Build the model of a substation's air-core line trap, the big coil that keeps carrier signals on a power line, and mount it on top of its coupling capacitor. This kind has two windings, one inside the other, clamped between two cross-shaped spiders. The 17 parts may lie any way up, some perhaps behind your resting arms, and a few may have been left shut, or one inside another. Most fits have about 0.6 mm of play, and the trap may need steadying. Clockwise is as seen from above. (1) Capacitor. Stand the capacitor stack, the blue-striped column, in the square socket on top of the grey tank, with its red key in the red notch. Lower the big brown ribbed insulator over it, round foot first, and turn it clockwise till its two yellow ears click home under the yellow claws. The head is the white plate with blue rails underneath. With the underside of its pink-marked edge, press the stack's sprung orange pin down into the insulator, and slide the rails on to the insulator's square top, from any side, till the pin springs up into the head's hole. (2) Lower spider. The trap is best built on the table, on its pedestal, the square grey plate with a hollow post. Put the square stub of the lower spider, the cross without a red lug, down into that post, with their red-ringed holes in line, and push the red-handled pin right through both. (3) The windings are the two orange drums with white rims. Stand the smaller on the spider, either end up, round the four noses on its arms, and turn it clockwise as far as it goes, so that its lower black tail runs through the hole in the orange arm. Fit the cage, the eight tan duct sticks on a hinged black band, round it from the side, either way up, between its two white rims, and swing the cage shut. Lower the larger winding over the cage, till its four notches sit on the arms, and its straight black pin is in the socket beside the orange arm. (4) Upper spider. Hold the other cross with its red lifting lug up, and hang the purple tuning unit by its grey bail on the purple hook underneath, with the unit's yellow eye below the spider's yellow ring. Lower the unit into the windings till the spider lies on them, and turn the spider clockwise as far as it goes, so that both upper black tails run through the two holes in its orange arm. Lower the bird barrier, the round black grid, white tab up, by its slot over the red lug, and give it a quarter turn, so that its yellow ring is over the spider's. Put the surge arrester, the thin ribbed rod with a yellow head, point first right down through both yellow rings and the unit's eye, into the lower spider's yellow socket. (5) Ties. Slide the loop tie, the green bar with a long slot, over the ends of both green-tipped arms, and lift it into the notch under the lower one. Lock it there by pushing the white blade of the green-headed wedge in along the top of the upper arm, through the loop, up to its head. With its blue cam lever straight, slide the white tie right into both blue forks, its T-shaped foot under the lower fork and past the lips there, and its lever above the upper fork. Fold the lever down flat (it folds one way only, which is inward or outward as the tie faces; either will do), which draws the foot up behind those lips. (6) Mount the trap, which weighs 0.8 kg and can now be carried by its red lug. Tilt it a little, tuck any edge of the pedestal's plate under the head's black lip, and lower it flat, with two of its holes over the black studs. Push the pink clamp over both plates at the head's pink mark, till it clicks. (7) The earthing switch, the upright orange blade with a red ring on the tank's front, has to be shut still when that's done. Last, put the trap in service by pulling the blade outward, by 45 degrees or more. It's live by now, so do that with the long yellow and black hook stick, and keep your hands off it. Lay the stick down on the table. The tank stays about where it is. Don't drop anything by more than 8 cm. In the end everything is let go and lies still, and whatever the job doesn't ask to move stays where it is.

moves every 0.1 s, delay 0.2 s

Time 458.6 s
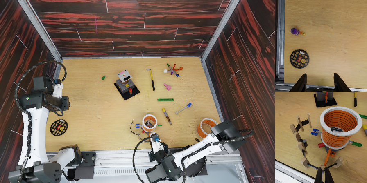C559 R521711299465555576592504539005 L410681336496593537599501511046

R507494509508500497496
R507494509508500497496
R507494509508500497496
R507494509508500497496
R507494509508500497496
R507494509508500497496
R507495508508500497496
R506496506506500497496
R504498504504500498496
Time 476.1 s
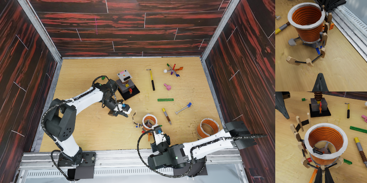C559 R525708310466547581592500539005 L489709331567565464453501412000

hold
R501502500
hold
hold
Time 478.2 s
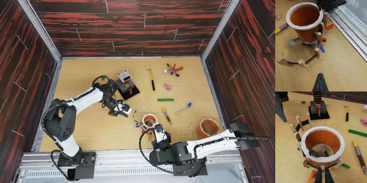C559 R526708313465545582592498540005 L489709331567565464453501412000

R498503499497499501496
R498503499497499501496
R498503499497500501496
R498503499496500501496
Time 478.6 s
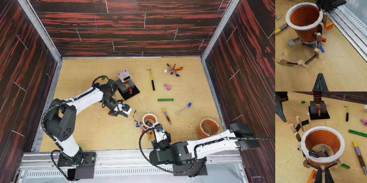C559 R526708313465545582591498540005 L489709331567565464453501412000

R498503499496500501496
R498502499496500501496
R498503499496500500496
R498503499497500500496
R498503499497500501496
R498502499496500501496
R498502499496500501496
R498503499497500500496
R498503499497500500496
R498503499496500501496
R498502499496500501496
R498502499496500501496
R498503499497500500496
R498503499497500500496
R498503499496500501496
R498502499496500501496
R498502499496500501496
R498503499497500500496
R498503499497500500496
R498503499496500501496
R498502499496500501496
R498502499496500501496 L507504498502499500500
R498503499497500500496 L514508496504499499500
R498503499497500500496 L517512493503499500500
R498503499496500501496 L515514492502499500500
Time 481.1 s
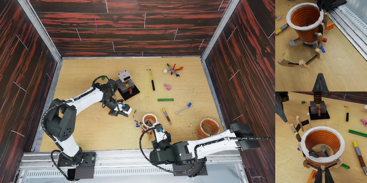C559 R526708313464545582591498540005 L490709331568565465453502412000

R498502499496500501496 L513510501502498501500
R498502499496500501496 L512508507502497501500
R498503499497500500496 L514507515501498502500
R498503499497500500496 L517505522501498502500
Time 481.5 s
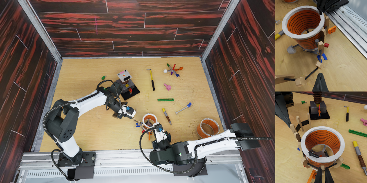C559 R526708313464545582591498540005 L496712329569564466452505413000

R498503499496500501496 L523502525502498502500
R498502499496500501496 L525500520
R498502499496500501496 L527501513
R498503499497500501496 L529502511
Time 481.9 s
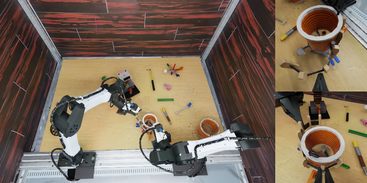C559 R526708313464545582591498540005 L501713336569564467453505412000

R498503499497500501496 L530502506500498502500
R498503499497500501496 L529502503500498502500
R498503499497500500496 L520503502501498502500
R498503499497500500496 L517503501501497502500
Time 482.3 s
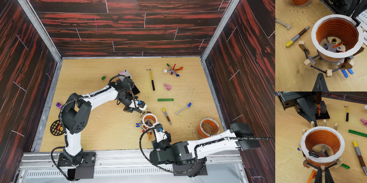C559 R526708313464545582591498540005 L511712338569564466452505413000

R498502499497500501496 L515503500501497502500
R498502499497500501496 L516503499501498502500
R498502499497500501496 L516503498502498502500
R498502500 L513503498
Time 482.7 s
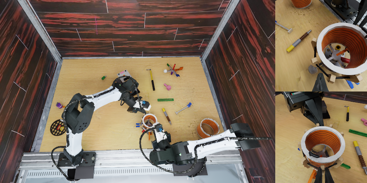C559 R526708313464545582591499541005 L516712338569564466452505412000

L511503496
L510504497
L510504499
L510504500
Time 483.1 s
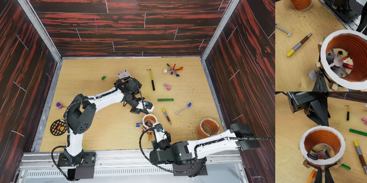C559 R526708313464546581591499541005 L519712336569564466452505412000

L508504501
R498500499 L505503502
R498500499 L504503502
R498499499 L503503502
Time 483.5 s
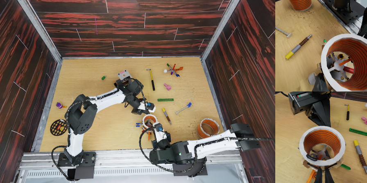C559 R526709314465546581592499540005 L521712336569564466453504412000

R498500499 L503503502
R498500499 L503503502
R498500499 L503503502
R498499499 L503503502
R499499499 L502502502
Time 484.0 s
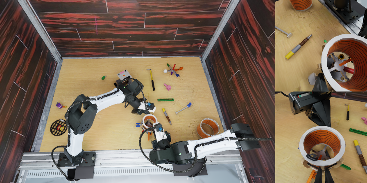C559 R526709314465546581592499540005 L521712336569565466453504412000

R499499499 L501502502
R499500499 L501501501
L500501501
hold
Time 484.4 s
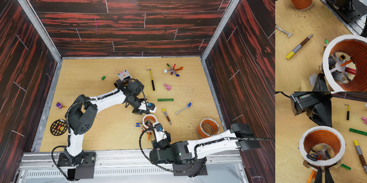C559 R526709314465546581592499540005 L522713336568565468453505412000

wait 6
R500501500500500499496 L500499501
R500501500500500499516
R500501500500500499516
R500500500499500500513
hold
hold
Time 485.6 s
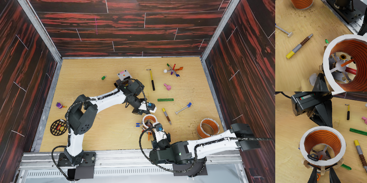C559 R525709314464546581592500540020 L522713336568566468454505412000

hold
R502498494 L496495503
R504496489 L491492506
R505495490500499499500 L491492505
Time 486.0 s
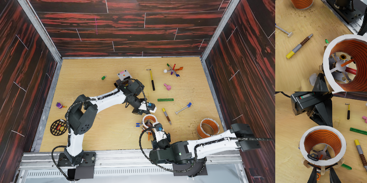C559 R525709313464547581592500540020 L522713336568566468454505412000

R508496491 L489490505
R512496494502502498500 L488489504
R511494494502503498500 L489487504
R511493495503503498500 L489486504
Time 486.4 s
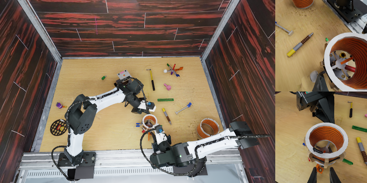C559 R525708309462549578590502543020 L521712337568566468454504411000

R511493497503503498500 L490484503
R511493497504503498500 L490483503
R511493498504503499500 L490482502501501497500
R510494500505503499500 L492483501501501497500
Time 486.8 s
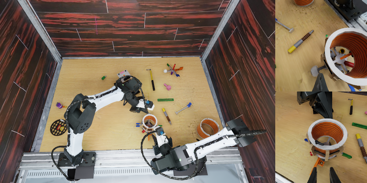C559 R526707306462551577591503542020 L518712339567567468454503411000

R509494503505502499500 L495483499501501496500
R508494505505502499500 L497482498501501496500
R506493505505501499500 L497482498501502496500
R504493505505501498500 L497482498501502496500
